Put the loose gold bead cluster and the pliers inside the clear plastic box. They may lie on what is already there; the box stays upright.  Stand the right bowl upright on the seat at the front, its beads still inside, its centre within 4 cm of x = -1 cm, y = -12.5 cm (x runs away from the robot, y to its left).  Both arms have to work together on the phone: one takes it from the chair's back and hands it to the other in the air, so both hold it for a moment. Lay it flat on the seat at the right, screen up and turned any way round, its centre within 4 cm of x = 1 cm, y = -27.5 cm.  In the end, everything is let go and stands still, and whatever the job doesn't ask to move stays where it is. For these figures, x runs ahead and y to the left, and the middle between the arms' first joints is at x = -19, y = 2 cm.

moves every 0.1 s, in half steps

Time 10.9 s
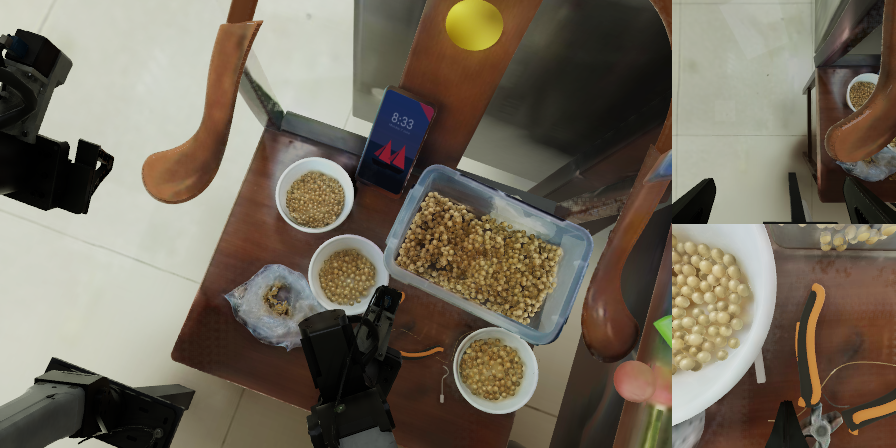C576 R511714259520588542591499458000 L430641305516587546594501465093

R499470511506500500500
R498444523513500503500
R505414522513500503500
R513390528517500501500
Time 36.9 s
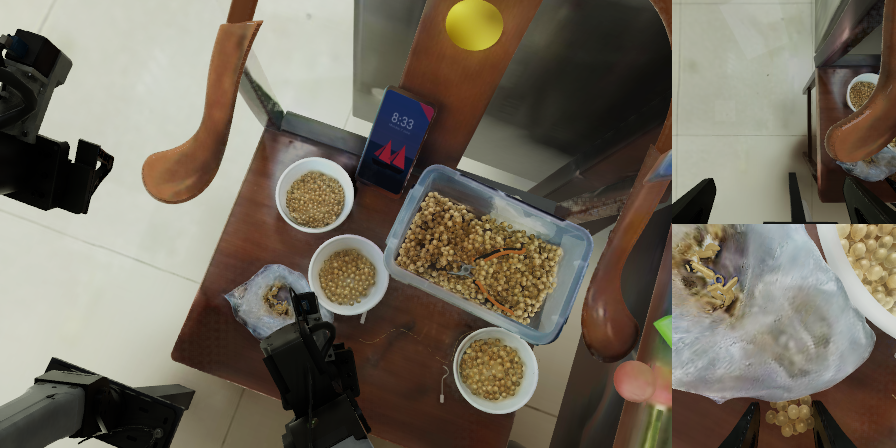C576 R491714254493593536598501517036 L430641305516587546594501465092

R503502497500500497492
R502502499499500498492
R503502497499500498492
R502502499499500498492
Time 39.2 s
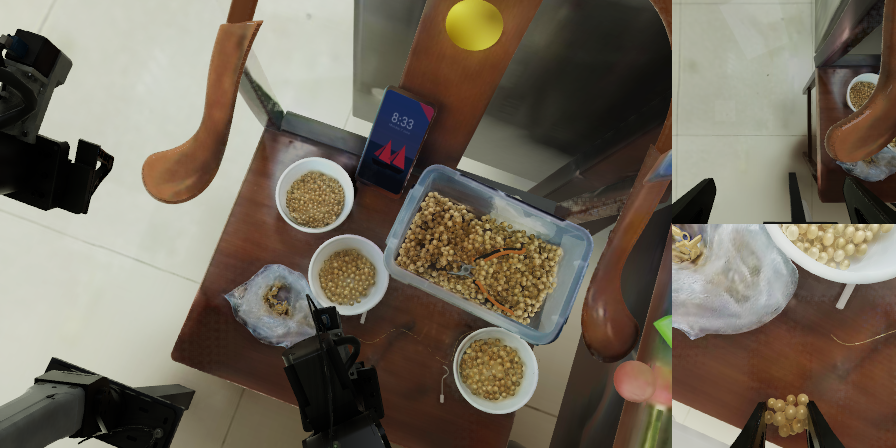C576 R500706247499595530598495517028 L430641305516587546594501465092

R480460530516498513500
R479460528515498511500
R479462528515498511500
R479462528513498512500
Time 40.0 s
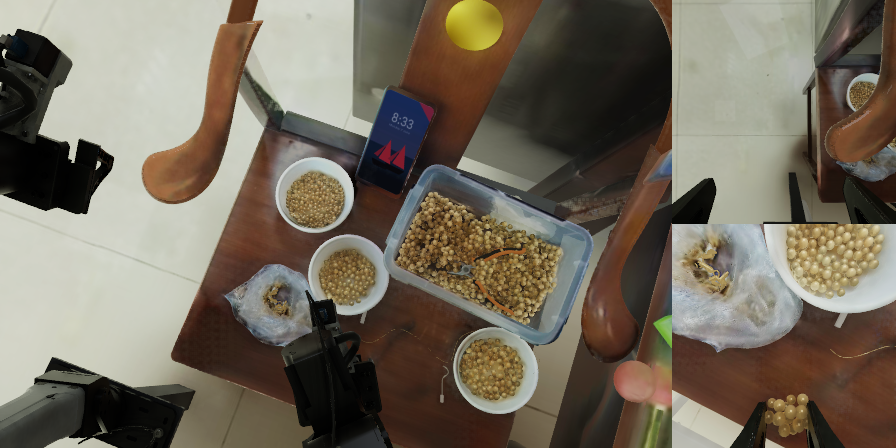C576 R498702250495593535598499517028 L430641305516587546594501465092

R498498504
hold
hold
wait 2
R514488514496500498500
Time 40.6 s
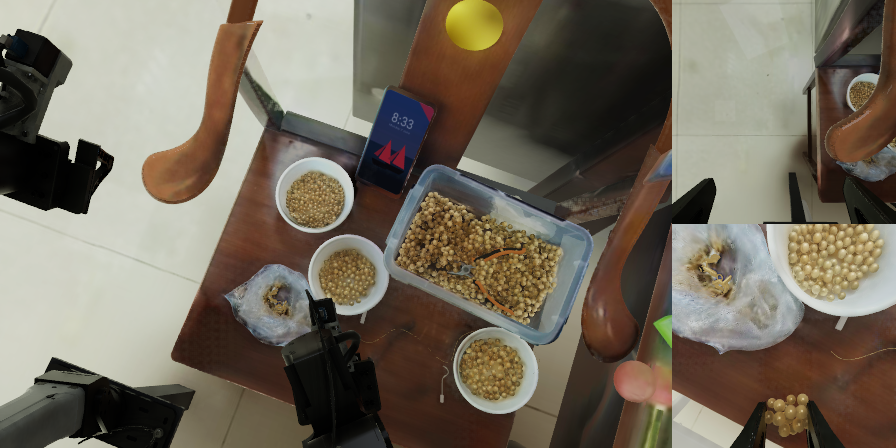C576 R498701251494593536599500517028 L430641305516587546594501465092

R530478530493500498500
R547458549490496498500
R556448557487492497500
R553452560489488499500
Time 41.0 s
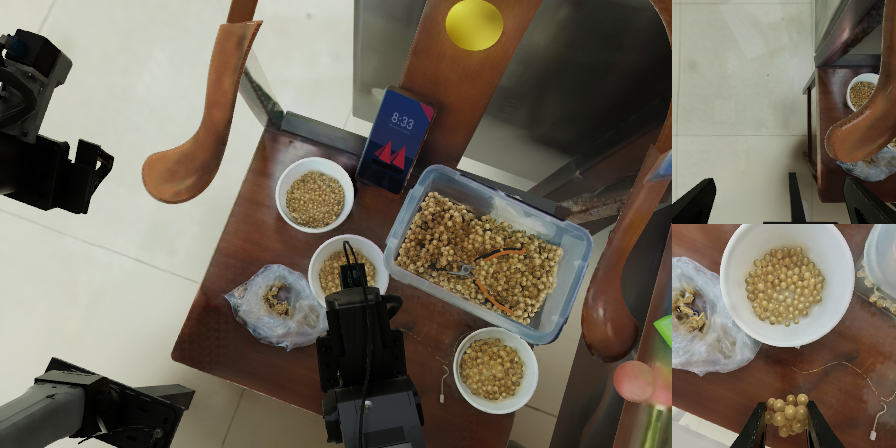C576 R507693260497595532599500511028 L430641305516587546594501465092

R545462556492486499500
R540472547490484501500
R543480548489486499500
R545484551490488501500
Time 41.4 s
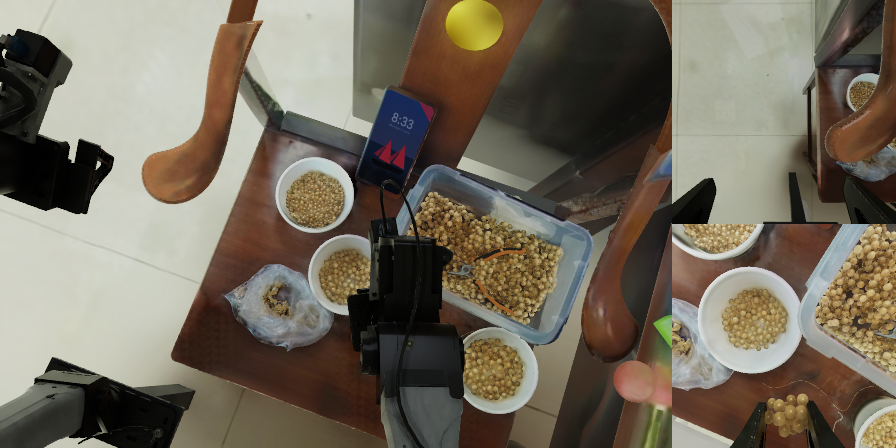C576 R516686271496596529599500512028 L430641305516587546594501465092

R545488551490488501500
R545498551489488499500
R548508554489490499500
R547516552487490500500
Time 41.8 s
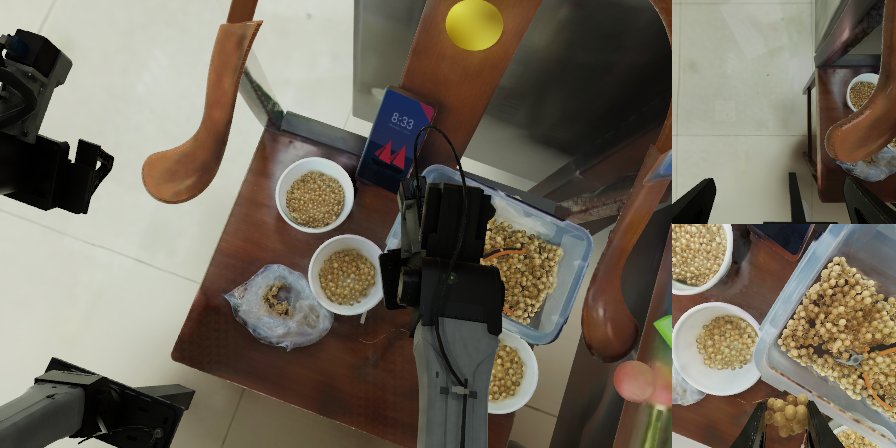C576 R524684280497597526599500513028 L430641305516587546594501465092

R548524551487492500500
R548528551490492501500
R546532548490492501500
R538550539490492501500
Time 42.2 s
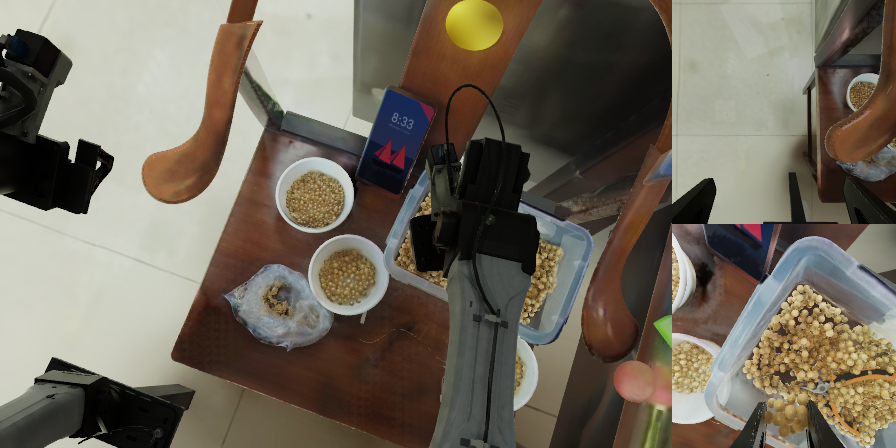C576 R535688292498598522599499514028 L430641305516587546594501465092

R529566531490492501500
R518562519491494502500
R507560502491494502500
R498552491493496504500
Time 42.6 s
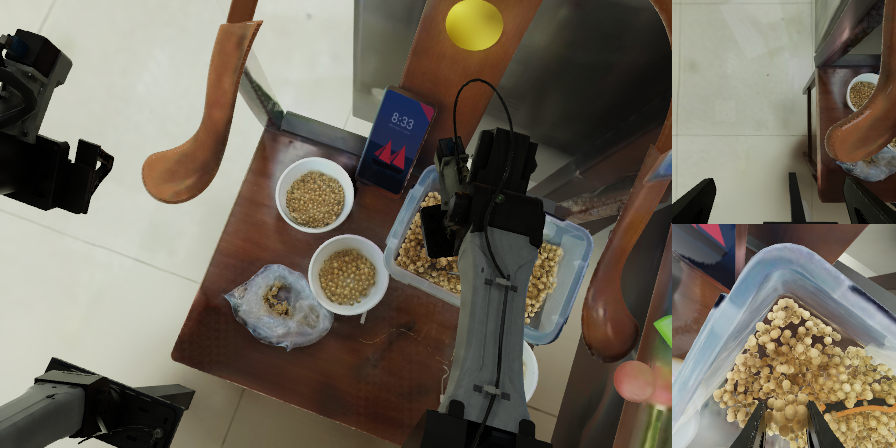C576 R539695297498598521599499515028 L430641305516587546594501465092

R492556481490496503500
R487568469484496506500
R487568466484496506500
R489560468485496504500
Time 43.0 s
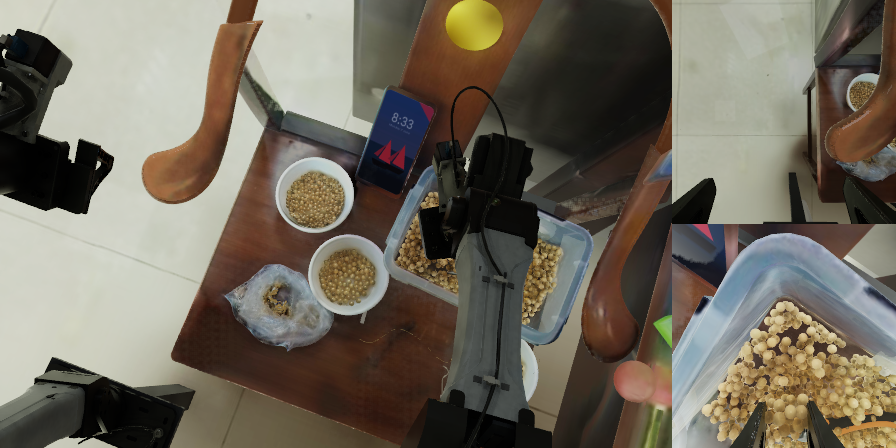C576 R538699296498598521599499515028 L430641305516587546594501465092

R487554469485496504500
R489546478490496503500
R491544484493496504500
R493540488494496502500
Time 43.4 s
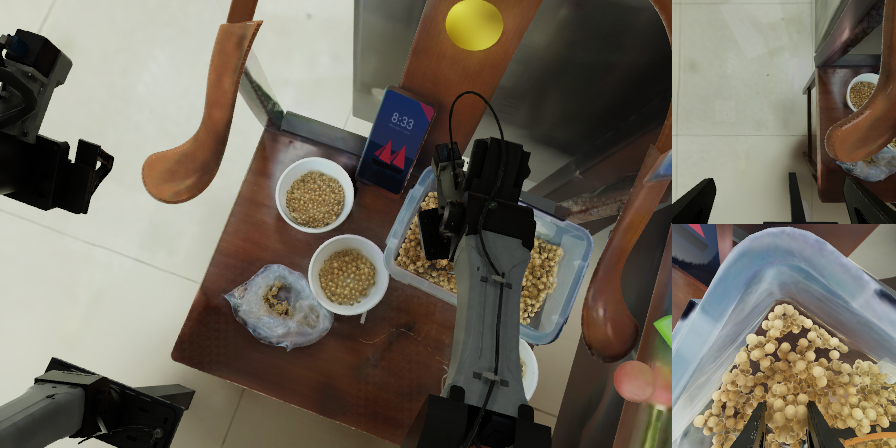C576 R539701297498597522599498515028 L430641305516587546594501465092

R493538485493496504500
R490538479490498503500
R489540475488498505500
R490538472487498506500
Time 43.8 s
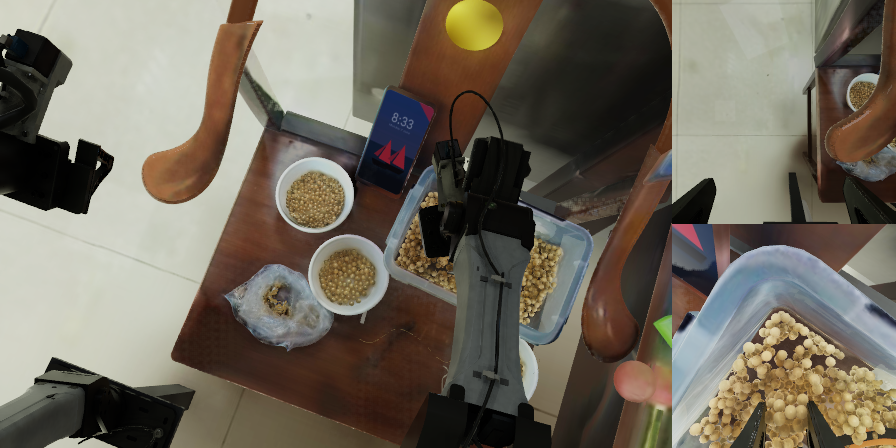C576 R539701298499597525599497516028 L430641305516587546594501465092

R490538472487496506500
R488538473488498505500
R491530476490498503500
R495516488494498502515
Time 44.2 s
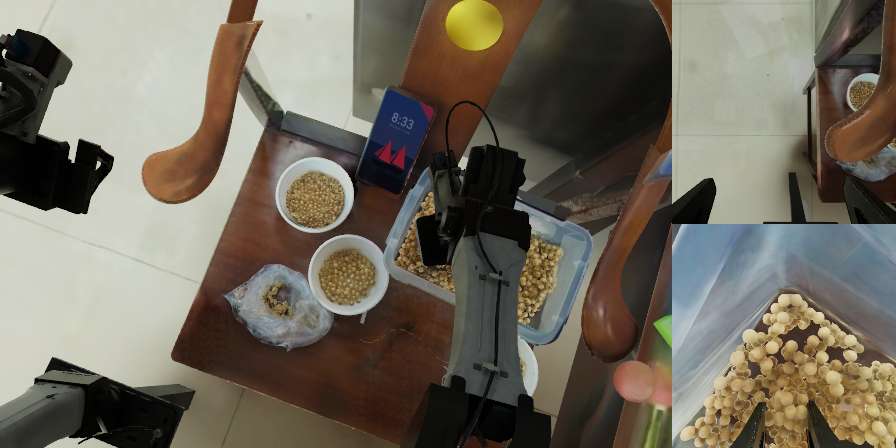C576 R538705295497598520599500516028 L430641305516587546594501465092

R497504497498498501515
R497502500498498501508
hold
hold
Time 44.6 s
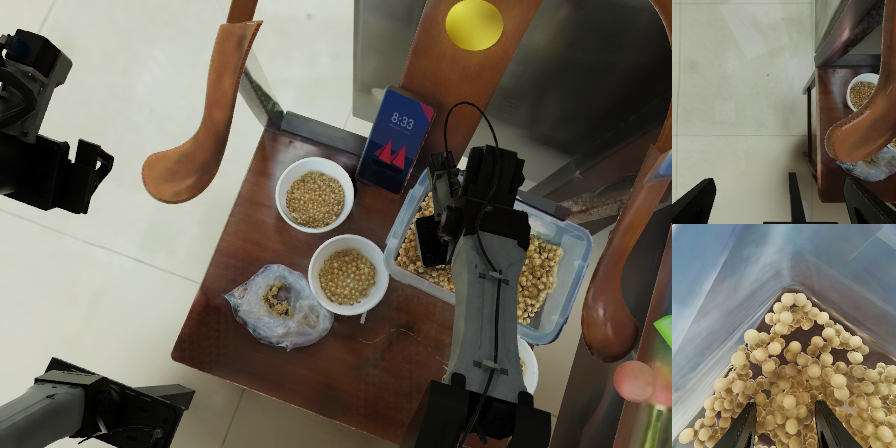C576 R538706295496598519599501517042 L430641305516587546594501465092

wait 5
R500496503
R500496503
R500496503
R501496504
R501496504
R501496504
R501496504
R501496504
R500498503
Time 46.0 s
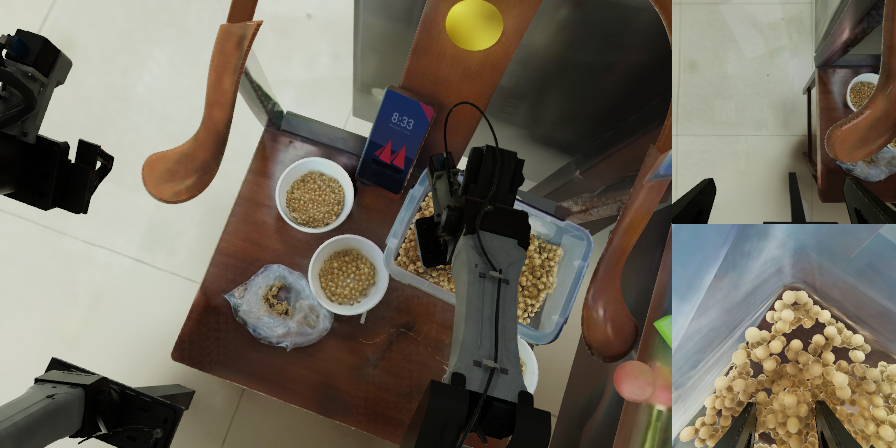C576 R538706295496598519599501517042 L430641305516587546594501465092

hold
hold
R504468507506500498500
R506440516510500497500
R507402512512500495500
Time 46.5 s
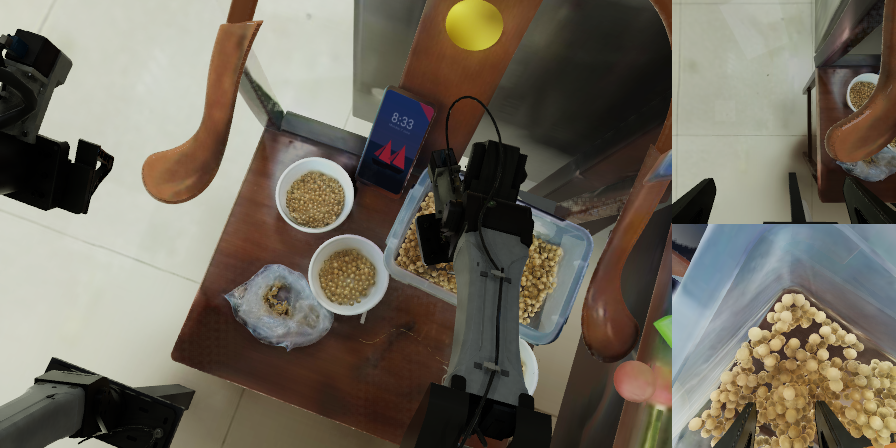C576 R538703295496598518599501517042 L430641305516587546594501465092

R507376502512500495500
R506362479515500493500
R509358464519500489500
R509402440517500489495
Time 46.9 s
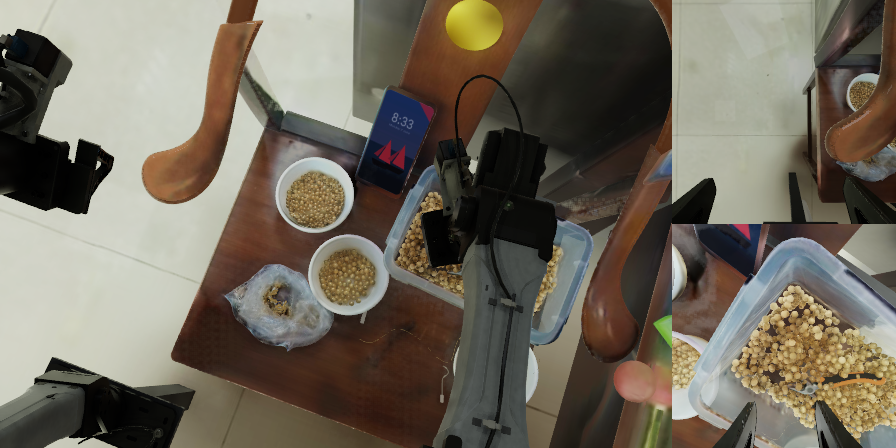C576 R537687292496598519598500517042 L430641305516587546594501465092

R512448427512502487495
R508490407503502487494
R508510423497502487500
R511512423500502484492
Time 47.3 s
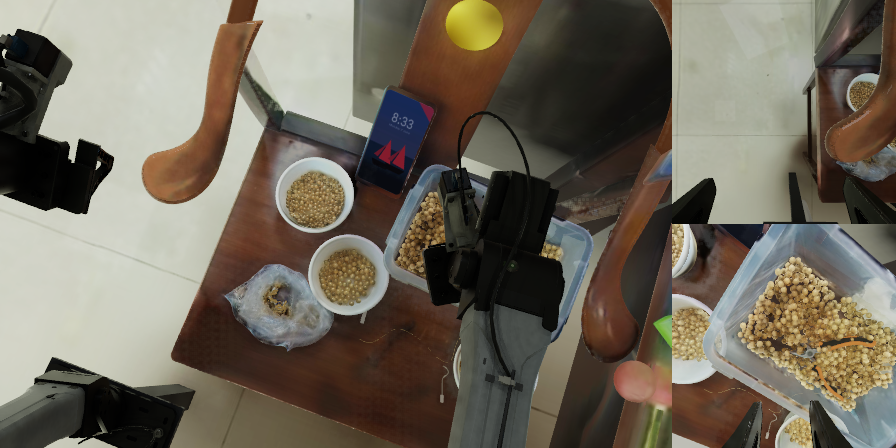C576 R537681280500597525598496517033 L430641305516587546594501465092

R513510416503502482493
R512508406503502482500
R514512407505502481500
R514522407503502479500
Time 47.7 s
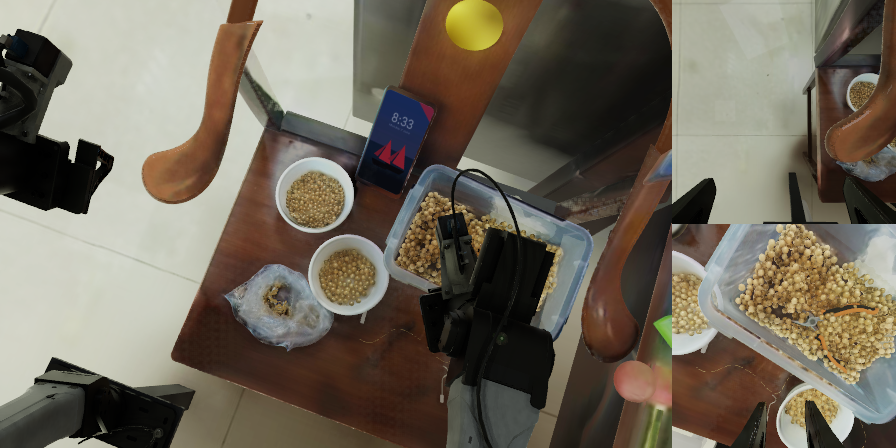C576 R537682267506596528598489517028 L430641305516587546594501465092

R512530409500502482500
R512534414499502480500
R512536422500500482500
R512536430499500483500
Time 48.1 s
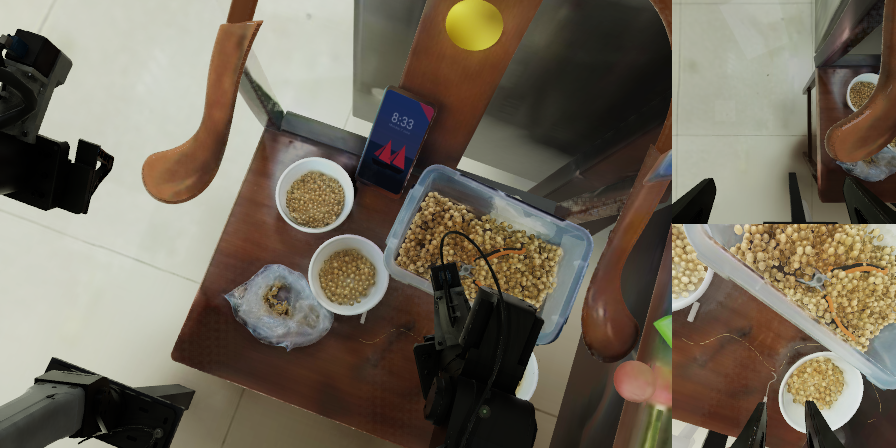C576 R537686255512595530597482517028 L430641305516587546594501465092

R512532440497502484500
R511526457497502487500
R510526463497502490500
R510524465497502490500
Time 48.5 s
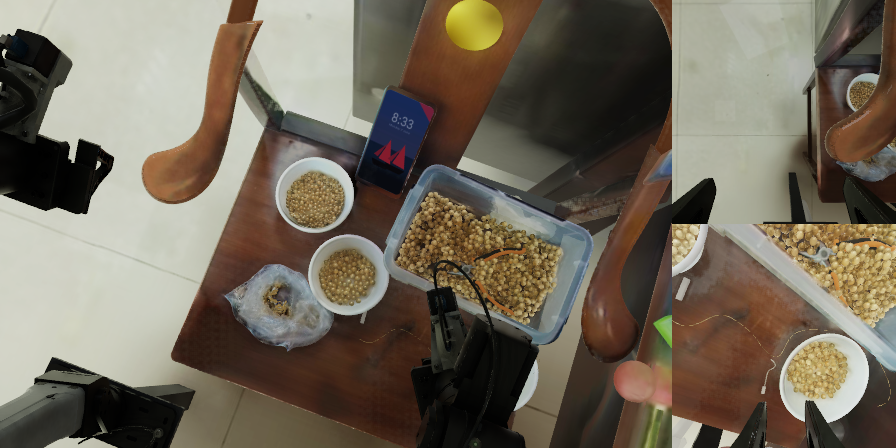C576 R538689250515594530596479517028 L430641305516587546594501465092

R509524464495502491500
R510522468496502493500
R508522469496504493500
R507524471496502493500
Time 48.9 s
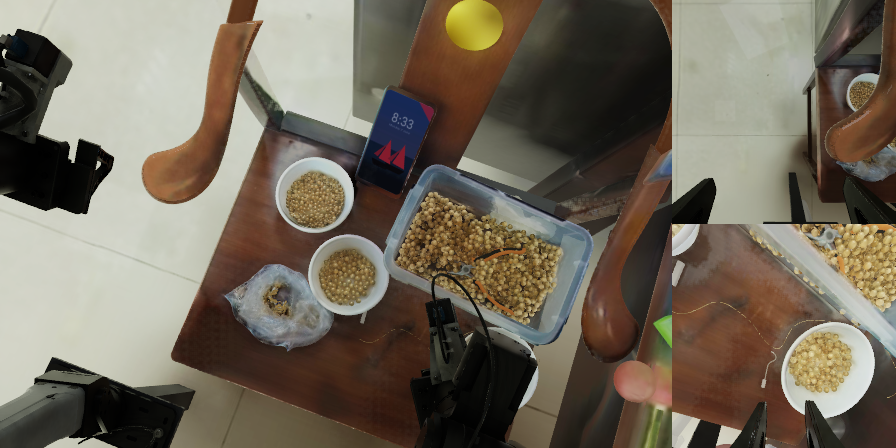C576 R538691247516594529596478517028 L430641305516587546594501465092

R507522471496502493500
R508522472496502493500
R508518478496504493500
R507516481496504493500
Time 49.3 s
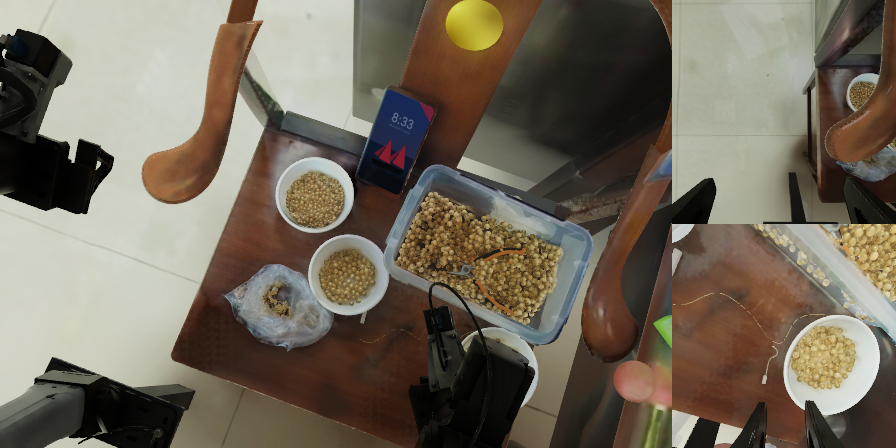C576 R538692245517594529596477518028 L430641305516587546594501465092

R507514484498504494500
R506514485498502494500
R506514485498502494500
R506514485498502494500
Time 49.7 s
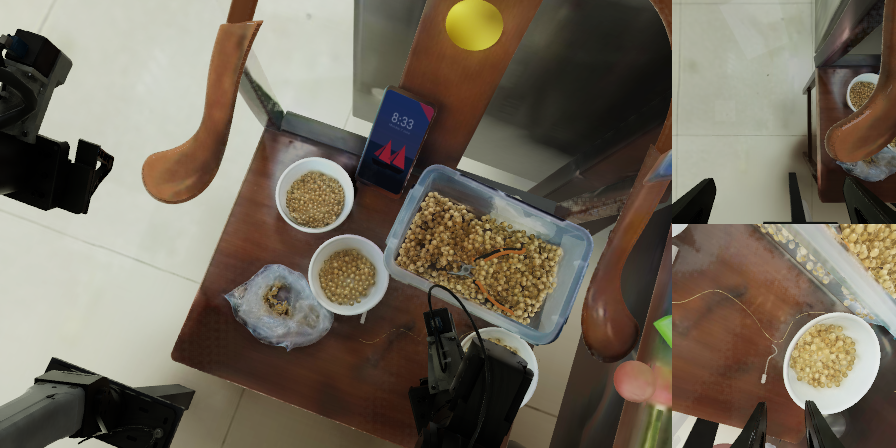C576 R538693244518594529595476518028 L430641305516587546594501465092

R505510488
R505504493
R503502497
hold
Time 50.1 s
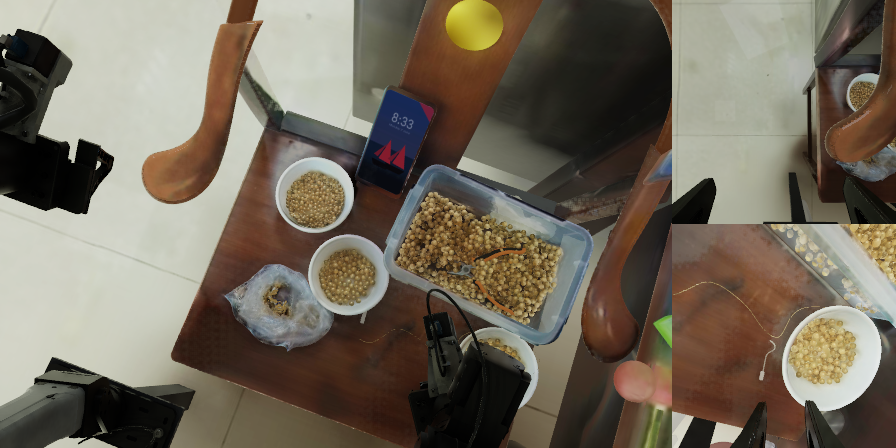C576 R539693243520594528595474517028 L430641305516587546594501465092

hold
hold
hold
R504522505498502501500 L528496500
R509544508495502504500 L557494499503500500500
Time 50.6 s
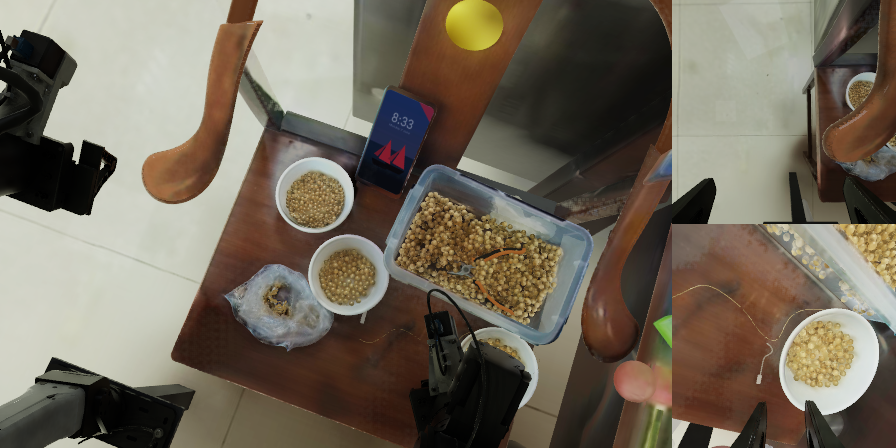C576 R539695244521593529595473516028 L433641305517587546593501463092

R509556505494500505500 L580490498
R507556505492500506500 L581486503506492500500
R504550507495498504500 L579482507507488499500
R500534506495498504500 L547484510507486499500
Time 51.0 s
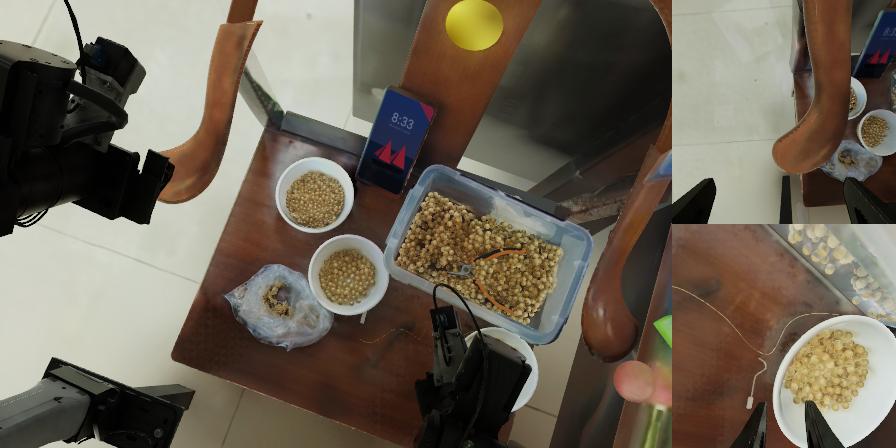C576 R542703246521594527595474516028 L447640303518587546591502460092

R497524500 L547484510507486499500
R500518503500498503500 L560482509507488499500
R501520507 L579480507507492499500
R497516503 L552486509507490499500
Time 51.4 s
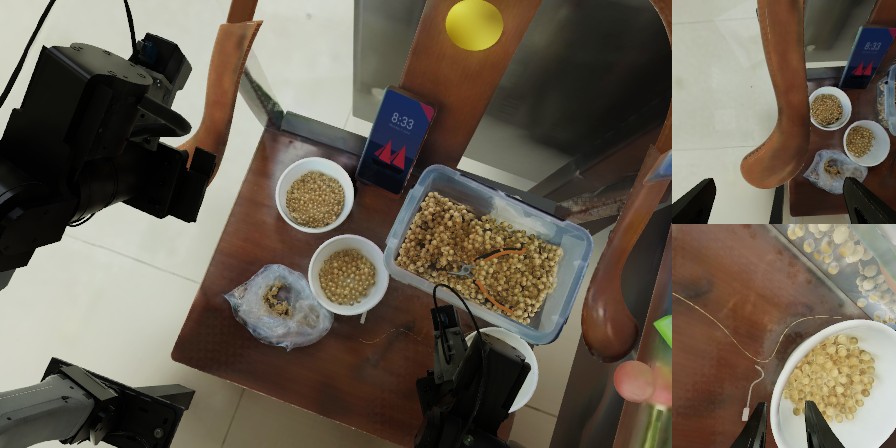C576 R543705246522594527595473516028 L459639303518586548592503460092

R494512500 L549486506507488499500
R494508500 L559482505507488499500
R493506501 L578480502507492499500
R493506501 L551490504506490500500
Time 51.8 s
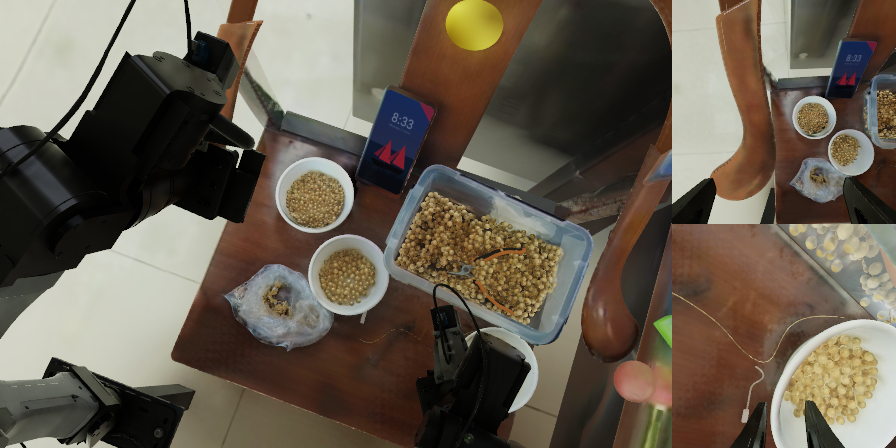C576 R543706246522594527595473516028 L470637303517585550592505461092

R493506501 L550494507507490499500
R494504502 L560492509509490498500
R494502502 L579496510509494498500
R494500502501500502495 L581512516509492498500
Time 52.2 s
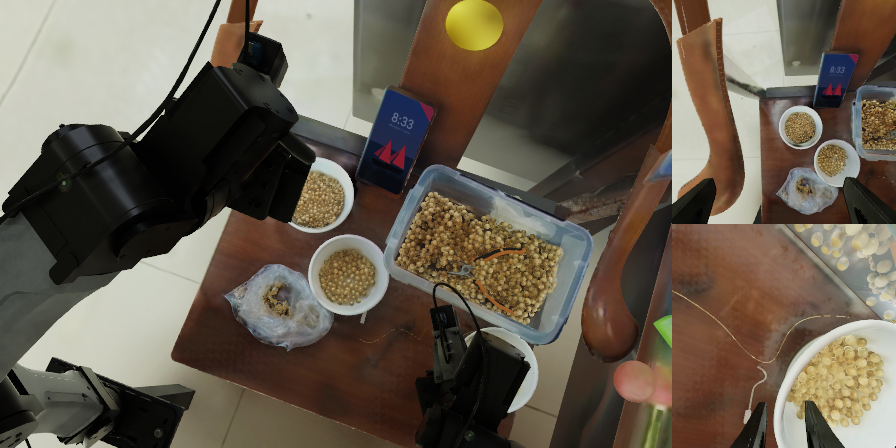C576 R543707246521594526595474516028 L479636304517583553592505461092

R497500503501500502495 L578522521509492498500
R498500501501500502493 L575522523510492497500
R498500501501500502493 L566532528510494497500
R498500501500500500493 L561542532512496495500
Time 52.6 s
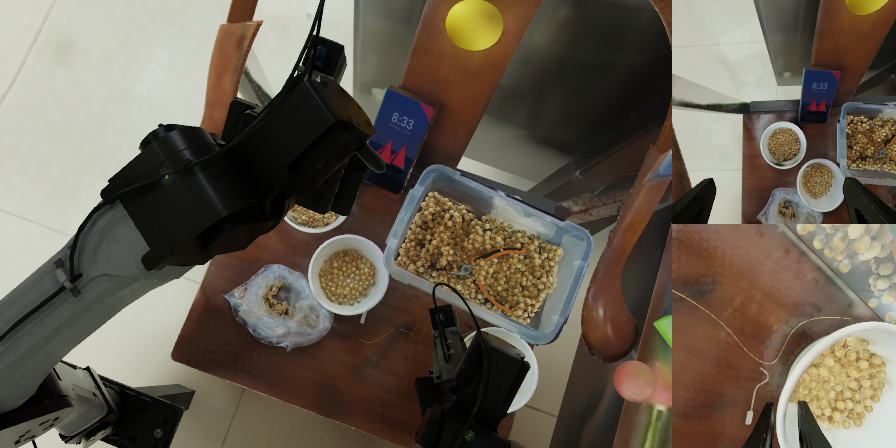C576 R542707246520594527595475517018 L493641307519580556593505462092

R500500500500500500493 L553556532509496498500
R500500500500500500494 L543578529504496505500
R502500499500500500495 L541588531502498506500
R500500500500500500495 L539590530502498506500
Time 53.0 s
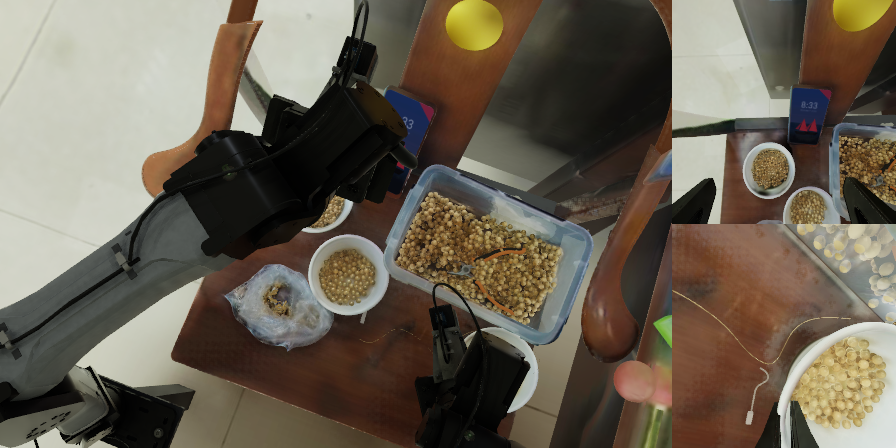C576 R542707246520594527595475517007 L503650314523576562593502463092

R500500500500500500495 L524568519501498507500
R500500500500500500495 L521568519501500507500
L529570525504500505500
L534586531504500505500
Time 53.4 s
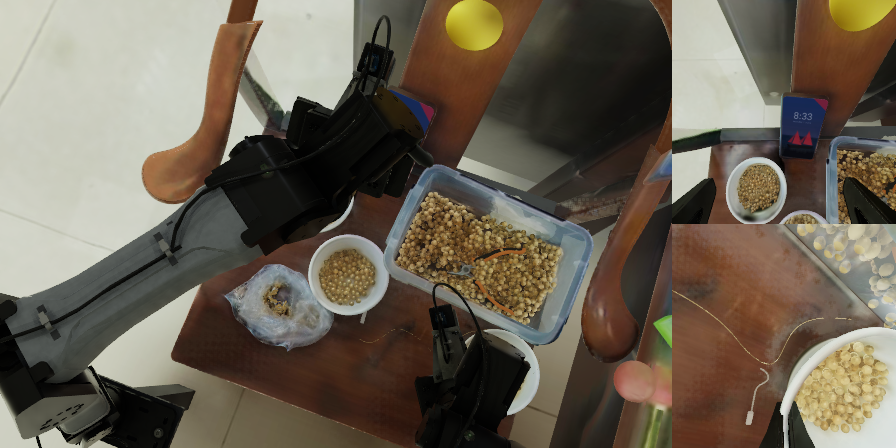C576 R542707246520594527595475517005 L508657317524573563593501464092

R500500500500500500506 L520576520501500510500
L518578521499500511500
L526572528502500506500
L531584534504500505500
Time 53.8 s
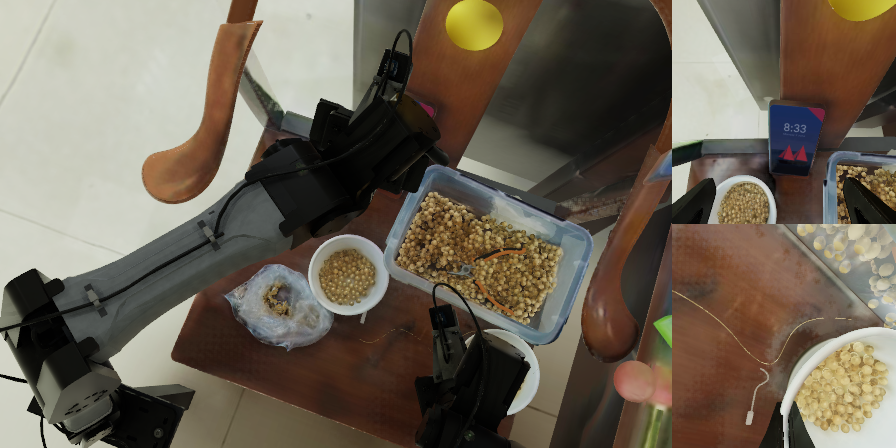C576 R542707246520594527595475517005 L515667322526571565593500464092

L529596531504502507500
L529594531504502507500
L514566520502502509500
L499544508501500510500
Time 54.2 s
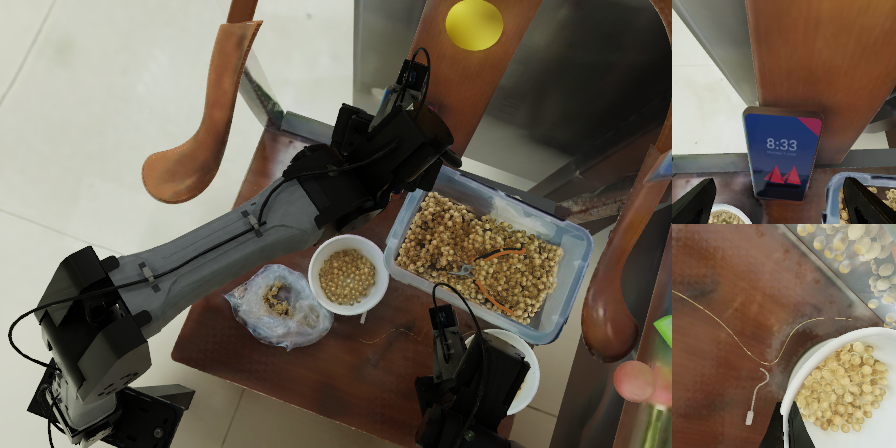C576 R542707246520594527595475517005 L520678326527570566593500462092

R500480503505500496500 L491524505499500508500
R499460508510500494500 L493518504501498507500
R490456498509502495500 L493518504501498507500
R488456495509502495500 L493520504501498507500
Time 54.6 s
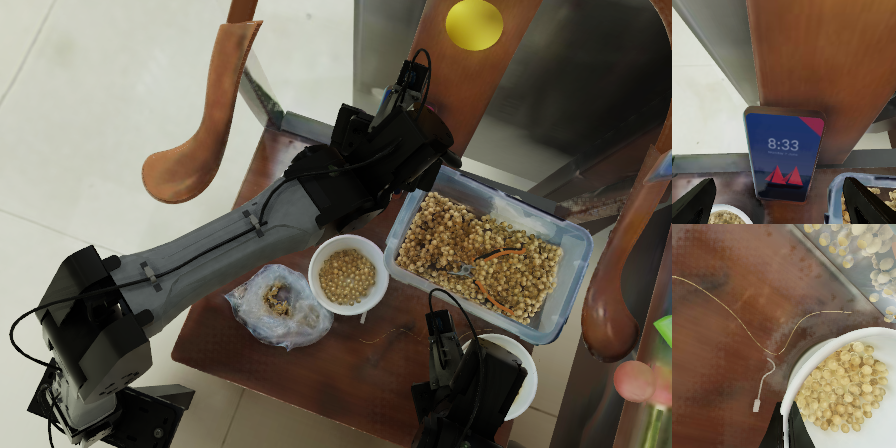C576 R540705244519594527595476517005 L520678326526570566593501463092

R488460495507502496500 L494520502500500506500
R496466501509504495500 L496518501
R497470503506504495500 L497510503
R498474501503504495500 L498504501
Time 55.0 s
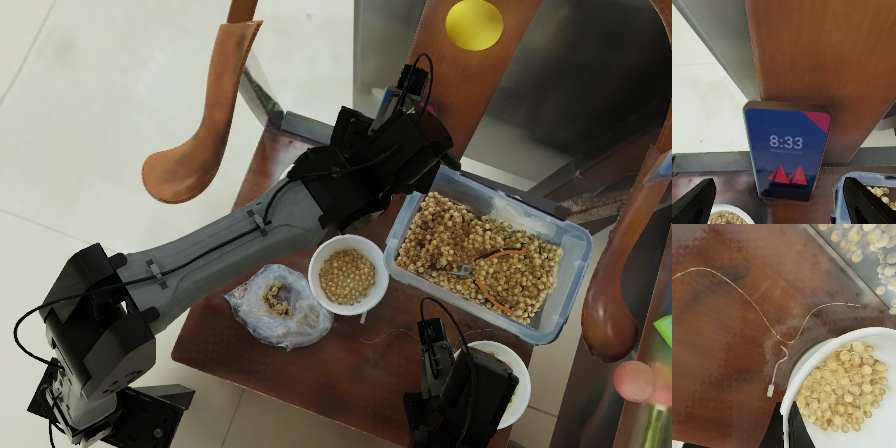C576 R537703242519594528596476517005 L520680326525571566593503462092

R499474498502504496500
R500472500503504495500
R500472500505504493500
R501472502505504493500
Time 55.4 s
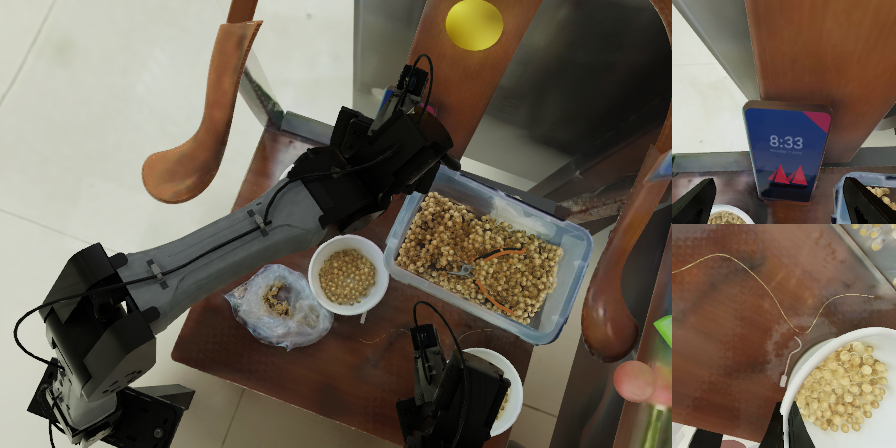C576 R535703240516595525596479518005 L520681326525571566593503462092

R507472505505504493500
R509474508506504492500
R512474511506504492500
R512474511506504492500
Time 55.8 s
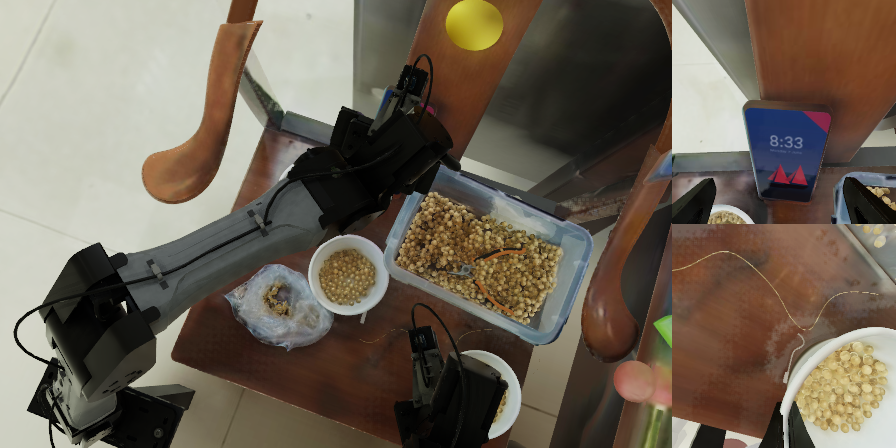C576 R534703239516596525596479518005 L520681326525571566593503462092

R512476511506504492500
R512476511506504492500
R511478509505502493500
R508484506505502496500
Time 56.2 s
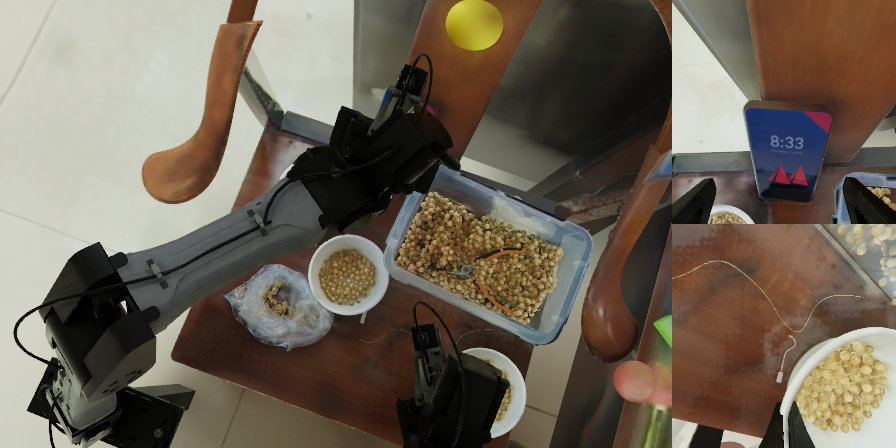C576 R535700240519595526596476516005 L519681326525571566593503462092

R505492503
hold
hold
hold
R475510495496500501500 L513494515500506494500
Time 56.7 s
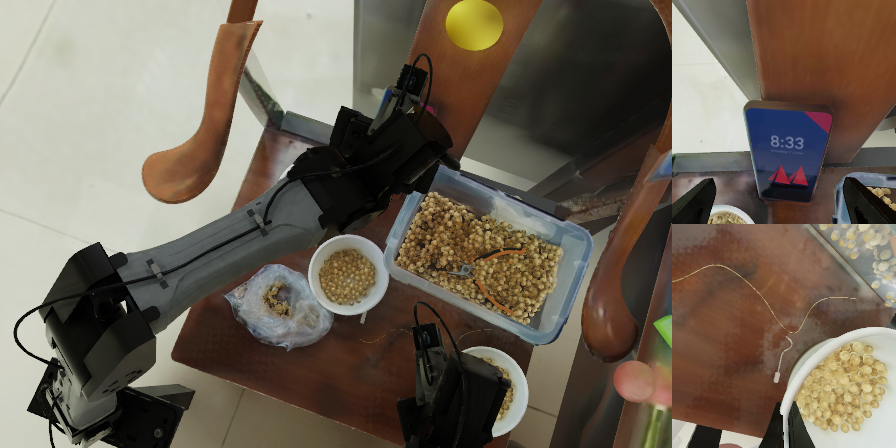C576 R535700240520594527595475517005 L520680327525571566593503462092

R450522490493500501500 L526490528499512490500
R430514501 L528504534498514491500
R427508506499510498500 L535514533496516493500
R446506504499514498500 L535508523498514494500
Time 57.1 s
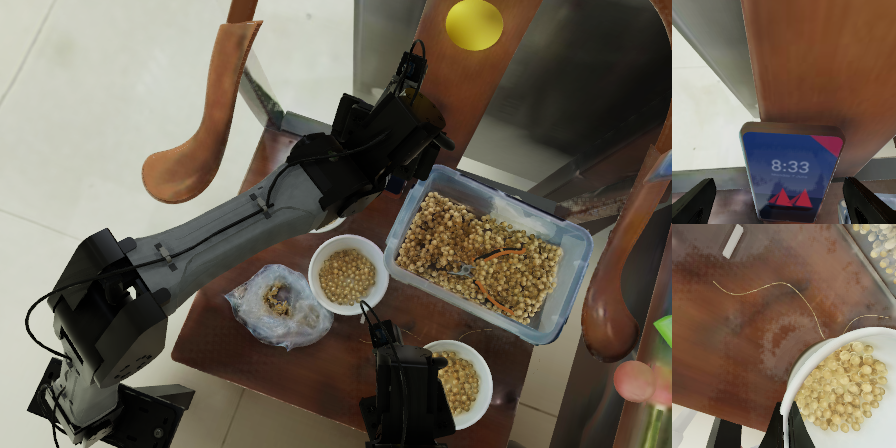C576 R523700242518595527594476524005 L521684332529571565591500459092

R448502507500518497500 L531506515498510494500
R441500508500518497500 L526504512500508494500
R450502506500516497500 L523498512500506494500
R451502507503518497500 L518504509
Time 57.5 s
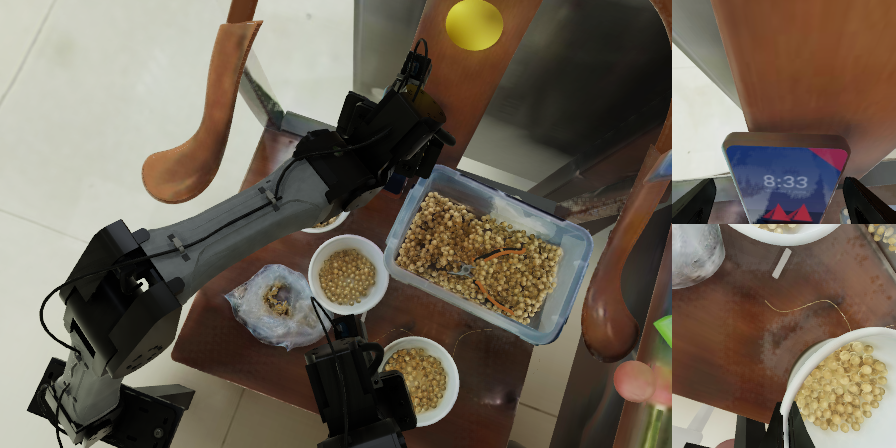C576 R512700243519595525594475523005 L523687334530571563590500457092

R451502507503516497500 L516506510499504498500
R451502507503512497500 L516506510
R473516499502512496500 L516502507
R492528494499510496500 L515492506
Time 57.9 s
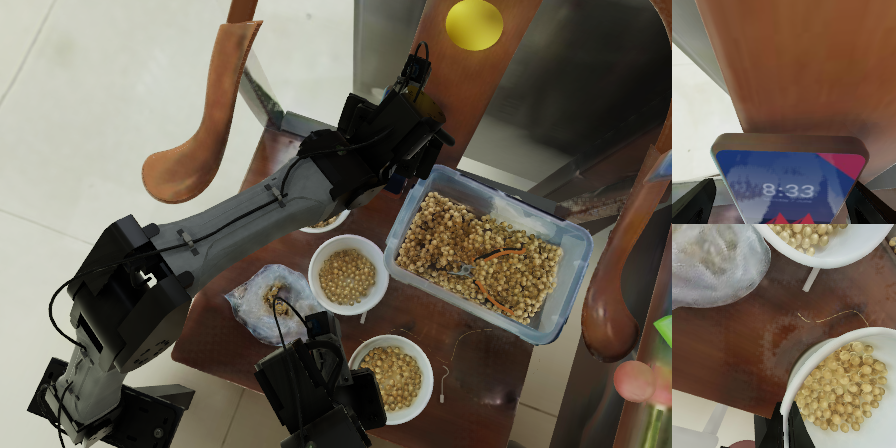C576 R504701244520595526595475520005 L523690334529572562590501457092

R504534492498508494500 L517484504500504494500
R508538485495506494500 L517484504500504494500
R510542478492504491500 L517484504500504494500
R512540477492502491500 L517484504502504496500
